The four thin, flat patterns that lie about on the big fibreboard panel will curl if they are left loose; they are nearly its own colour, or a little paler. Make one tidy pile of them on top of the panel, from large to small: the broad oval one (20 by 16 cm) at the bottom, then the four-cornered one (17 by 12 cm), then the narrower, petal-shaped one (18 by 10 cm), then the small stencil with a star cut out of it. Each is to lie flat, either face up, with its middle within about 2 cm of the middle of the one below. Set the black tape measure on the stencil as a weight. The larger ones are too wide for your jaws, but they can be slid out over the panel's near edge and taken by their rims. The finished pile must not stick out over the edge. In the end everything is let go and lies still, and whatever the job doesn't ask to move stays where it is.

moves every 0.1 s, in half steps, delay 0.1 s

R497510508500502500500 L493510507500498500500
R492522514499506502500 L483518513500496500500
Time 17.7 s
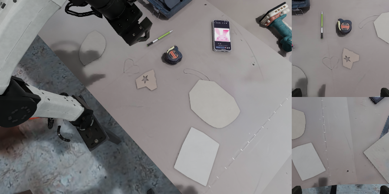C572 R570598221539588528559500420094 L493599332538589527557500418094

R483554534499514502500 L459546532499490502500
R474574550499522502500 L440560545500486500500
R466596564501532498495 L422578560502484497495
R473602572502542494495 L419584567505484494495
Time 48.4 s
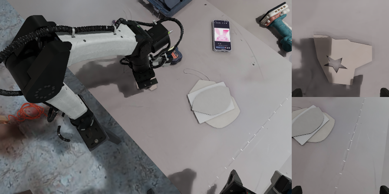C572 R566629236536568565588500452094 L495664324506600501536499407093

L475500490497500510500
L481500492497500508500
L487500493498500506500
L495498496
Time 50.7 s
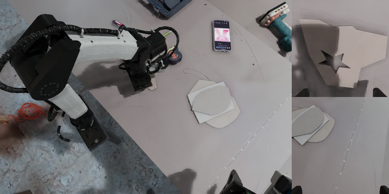C572 R566629236535568565588500452094 L491672322499600499536500407076

L505528504
L505522504
L503518502
L503514502501500498494
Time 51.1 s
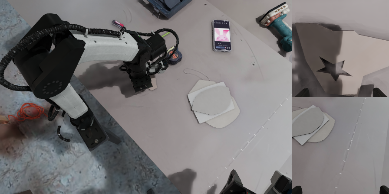C572 R566629236535568565588500452094 L492673323500600500536500407076

L502514501501500498494
L502512501500500500488
L500512500498500499488
L502510501498500499488
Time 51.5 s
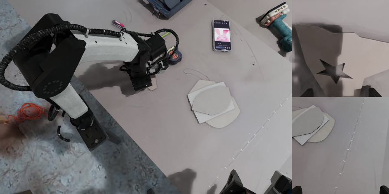C572 R566629236535568565588500452094 L492674323500600500536500407060

L500506500500500500488
L499504502500500500488
L499504502500500500488
L499504502500500500488
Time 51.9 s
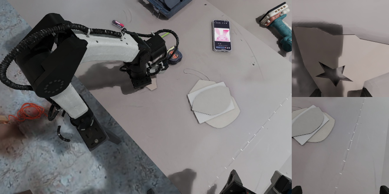C572 R566629236535568565588500452094 L492674323500600500536500407047

L499504502500500500488
L497504500500500500494
L497504500500500500494
L497492500499500502494
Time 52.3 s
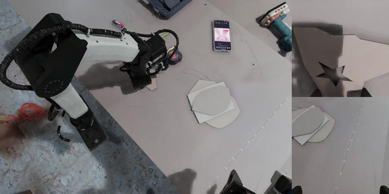C572 R566629236535568565588500452094 L492674323500600500536500407047

L497482500499500502504
L501454498
L504428498
L544404487
L583390474502504497500
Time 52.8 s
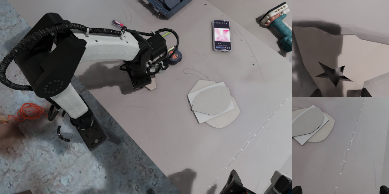C572 R566629236535568565588500452094 L493670323499600499536499407047

L627394451502506497500
L641412434499506502500
L640444429494500508500
L634464431495498511500
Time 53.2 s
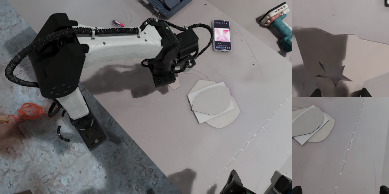C572 R566629236535568565588500452094 L519656315504600502527500404047

L632484433496496509500
L637496434497498508500
L617510441497498508500
L595518450498498506500
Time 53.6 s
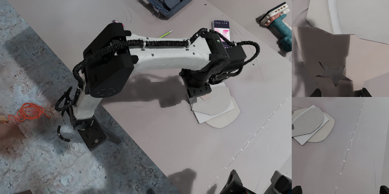C572 R566629236535568565588500452094 L545658305503600501523500403047

L549518466497496508500
L522512479498496506500
L504500488498496506500
L501490491
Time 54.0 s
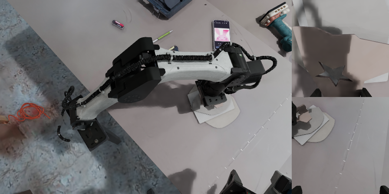C572 R566629236535568565588500452094 L552663302501600500524500403047

L504484491
L501484491
L501486491
L500488490
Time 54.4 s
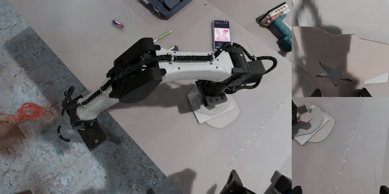C572 R566629236535568565588500452094 L552662302501600500524500403047

L500490490
L499494492
L498498496
hold
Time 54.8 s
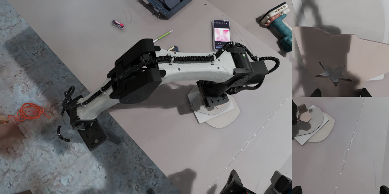C572 R566629236535568565588500452094 L552661301500600500525500403047

hold
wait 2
L507508500
L512518501
L520532500
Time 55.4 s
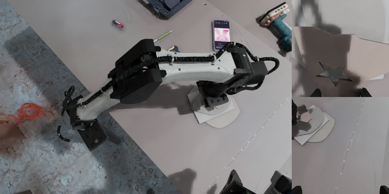C572 R566629236535568565588500452094 L552662301499600500525500403047

L527542500
L530540499
L530534499501500491500
L526524499501500491500
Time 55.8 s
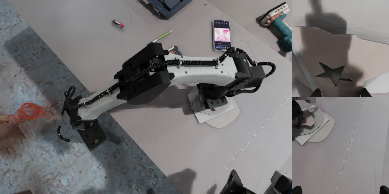C572 R566629236535568565588500452094 L553669301496600499525500403047

L523518499501500491500
L516516499502500494500
L513514499
L511510498501502496529
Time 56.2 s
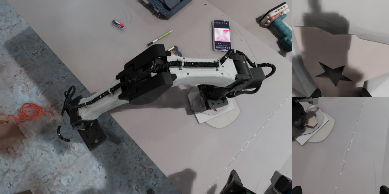C572 R566629236535568565588500452094 L555670301498600499525500403047

L510508497501502496529
L510508497501502496517
L508508499
L506508499
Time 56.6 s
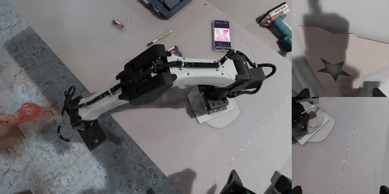C572 R566629236535568565588500452094 L556670301499600500525500403075

L501508498
L497498498
L494488498
L492464504
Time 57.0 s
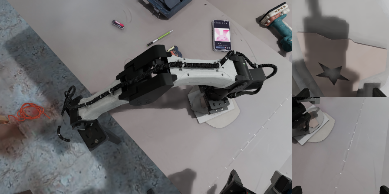C572 R566629236535568565588500452094 L557671301500600500525500403075

L490442510500498500500
L467418545502492497500
L446400582503486492500
L419388622505478486509
L405380651507474483509
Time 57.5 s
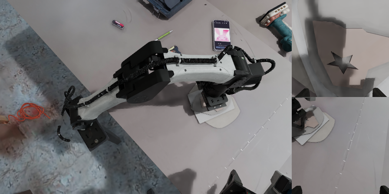C572 R566629236535568565588500452094 L551665308500600500530500405079

L405398656510474480509
L412424646511478478500
L420454632510482480506
L430468624512484479500
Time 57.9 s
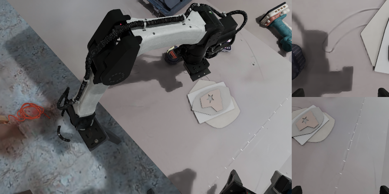C572 R566629236535568565588500452094 L534656333505600502547500412090

L447478605512488479500
L462482586512492479500
L485482555511498481500
L499482536510502483500
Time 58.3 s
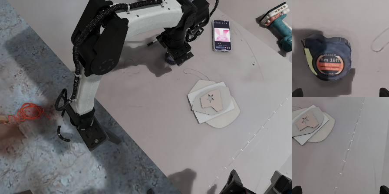C572 R566629236535568565588500452094 L524660347507600505555500416091

L506472519509504484500
L507464515508504486500
L505460514508502486500
L505460511507502487500
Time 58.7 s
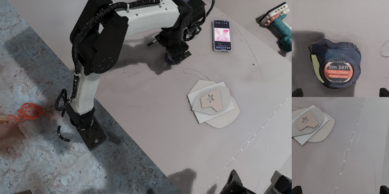C572 R566629236535568565588500452094 L525662348509599507553501415091

L503460510507500487500
L501460508505500489500
L501462508505500489500
L501474506503500492500
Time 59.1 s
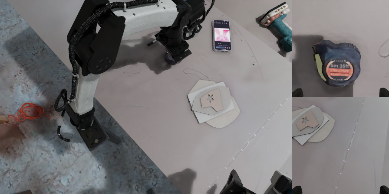C572 R566629236535568565588500452094 L525658349512599509553501415091

L502492501
L501504498
L500506497
L500506497
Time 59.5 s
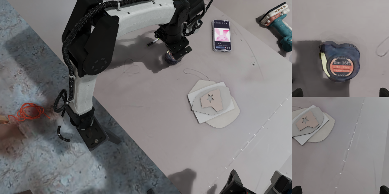C572 R566629236535568565588500452094 L525656349514598510553501415091

L498506499
L500504500
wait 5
L503516502
L505526504
L508546506
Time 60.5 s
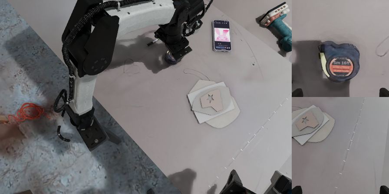C572 R566629236535568565588500452094 L525656350515598510553501415091

L510562507
L510574507
L510578507
L508570506
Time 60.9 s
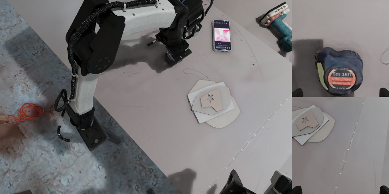C572 R566629236535568565588500452094 L526664350515598510553501415091

L510558507
L506542505
L503530502
L500524500498500503494
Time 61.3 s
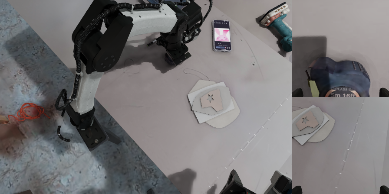C572 R566629236535568565588500452094 L528669351515598510553501415091

L498522499498500503494
L498522496496500505488
L498522496496500505488
L497520498496500505488
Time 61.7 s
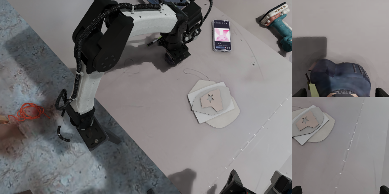C572 R566629236535568565588500452094 L528670351515598510553501415076

L498510499499500502488
L500502500500500500488
L500498500500500500488
L500498500500500500488
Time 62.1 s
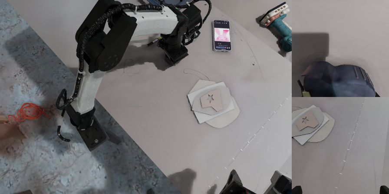C572 R566629236535568565588500452094 L527672351514599509553500415062

L500498500500500500488
L500498500500500500494
L500498500500500500494
L500490500500500500494
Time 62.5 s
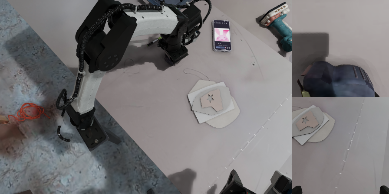C572 R566629236535568565588500452094 L527672351514599509553500415062

L500480500500500500504
L501456498
L504430498
L522408469501508498500
L541392443504514495500
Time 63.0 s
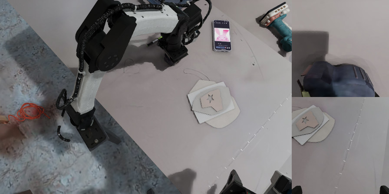C572 R566629236535568565588500452094 L527669351512599507553500415062

L564388398504524495500
L580380363505530494500
L585386352504530491500
L579398357504528491500
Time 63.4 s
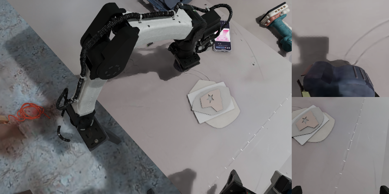C572 R566629236535568565588500452094 L540660331512599504537499407062

L569424367504524491500
L568442372505524494500
L557468393504518495500
L550486413502514497500
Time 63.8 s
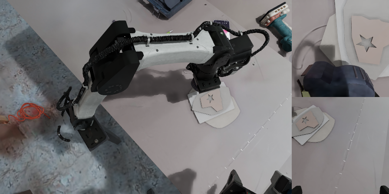C572 R566629236535568565588500452094 L552653308517599502519499402062

L528508451503506500500
L515514479
L511500498504496498500
L509492501505496496500
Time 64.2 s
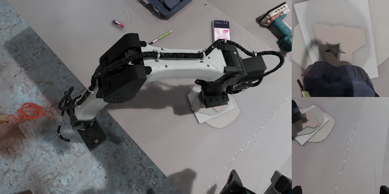C572 R566629236535568565588500452094 L554656301515599501515499401062

L509490504505496496500
L509490504505496496500
L509490504504496495500
L509490504504496495500
L509490504502496497500
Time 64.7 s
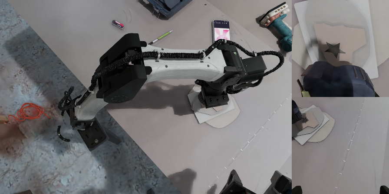C572 R566629236535568565588500452094 L554656301515599501516498401062

L509490504
L508490503
L505492504
L503494502
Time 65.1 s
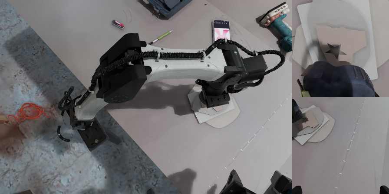C572 R566629236535568565588500452094 L555656301516599502517499401062

L502496501
L503496500
hold
hold
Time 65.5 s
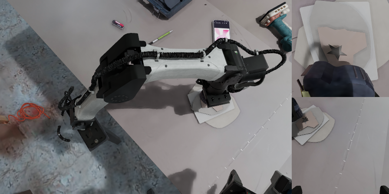C572 R566629236535568565588500452094 L556655302517599502517499401062

hold
L497504498
L497502498
L503512500
L510522500
L524538500
L536546501
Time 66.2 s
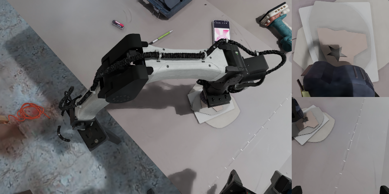C572 R566629236535568565588500452094 L556658302515599502517499401062

L539546501
L539542501
L529532501502500494500
L526524502503500492500
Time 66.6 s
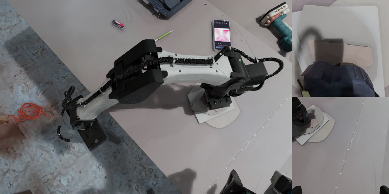C572 R566629236535568565588500452094 L560666302513599502517499401062

L519518501503500492500
L513518502502500494500
L507518500
L500518500
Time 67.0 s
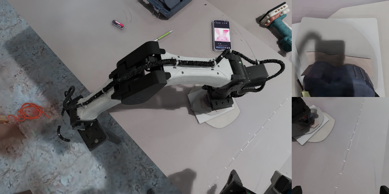C572 R566629236535568565588500452094 L563667302517599503517500401062

L496518499499500502532
L496516499499500502532
L493516500499500502519
L493516500
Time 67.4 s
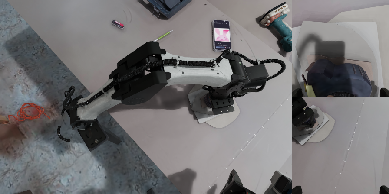C572 R566629236535568565588500452094 L564667302518598503517500401093

L491518499
L490514497
L491498499
L493486500
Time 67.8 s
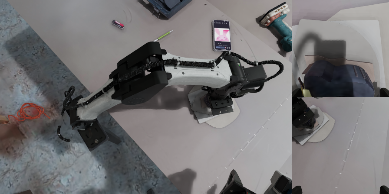C572 R566629236535568565588500452094 L563669302517599503517500401093

L488454499
L484426498
L460402511501494496500
L442380525503488490500
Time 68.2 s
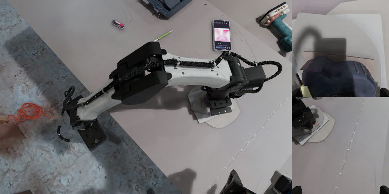C572 R566629236535568565588500452094 L561668302515599502517500401093

L406372545506480482500
L380380567509470477500
L367398584512464474500
L378408590512462469500
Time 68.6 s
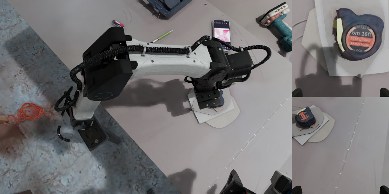C572 R566629236535568565588500452094 L541653308519598506528501404093

L385414587515464466500
L386416586515466466500
L398422577515470469500
L411428569513474472500
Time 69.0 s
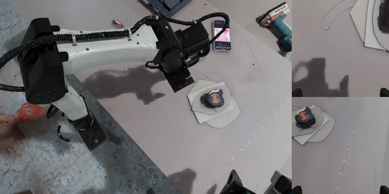C572 R566629236535568565588500452094 L520643321529594516547500412093

L438444549511484478500
L458458531509492484500
L482470514507500487500
L495476506504502491500
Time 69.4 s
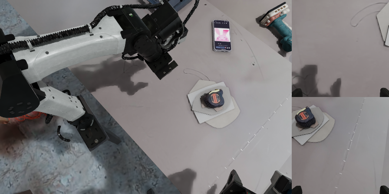C572 R566629236535568565588500452094 L511638328532592523556501417093

L500476503504504491500
L502476501504504491500
L502476501504504491500
L502476501504502491500
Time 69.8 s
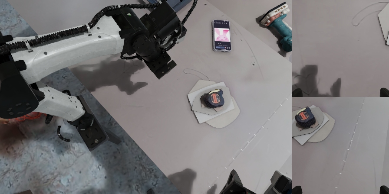C572 R566629236535568565588500452094 L511638328532592523555501417093

L503478502504502491500
L503486502502502494500
L503494500
hold
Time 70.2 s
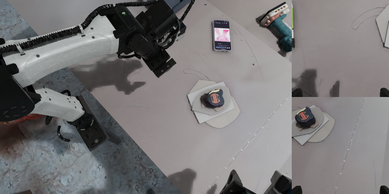C572 R566629236535568565588500452094 L511635328535590524555501416093

hold
hold
hold
hold
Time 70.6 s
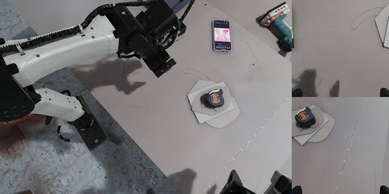C572 R566629236535568565588500452094 L511635328536590524555501416093

hold
hold
hold
hold
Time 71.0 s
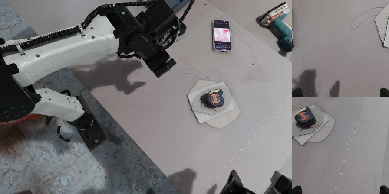C572 R566629236535568565588500452094 L511635328536590524555501416093

hold
hold
hold
hold
